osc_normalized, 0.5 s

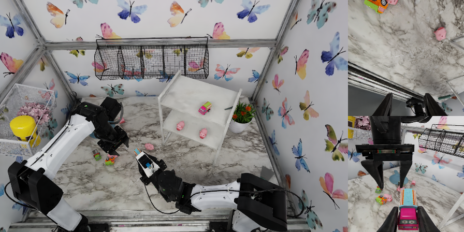R 222 60 226, 77 63 -5, 63 -75 18, 26. L 271 150 203, -1 -24 -97, 71 -68 16, 42. Camera -122 -61 893, 63 -1 -77, -1 -100 0

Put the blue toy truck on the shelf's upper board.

[0.087, -0.170, 0.315, 0.048, 0.041, -0.348, 0.49, 0.175, 0.313, -0.224, 0.170, 0.047, -0.083, 0.04]
